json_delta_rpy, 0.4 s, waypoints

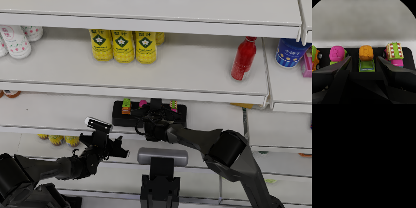R 353 30 91, 66 1 -75, -1 -100 -2, 40. L 237 165 100, 71 -22 -67, 30 95 0, 46. Camera -255 -9 1248, 48 3 -88, 7 -100 0

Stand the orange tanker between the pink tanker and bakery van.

{"right": {"position": {"x": -72.6, "y": -69.1, "z": 10.2}, "rotation": {"roll": -1.4, "pitch": 1.0, "yaw": 0.6}, "grip": 0.51}, "left": {"position": {"x": 0.1, "y": -0.1, "z": 0.1}, "grip": 0.55}}
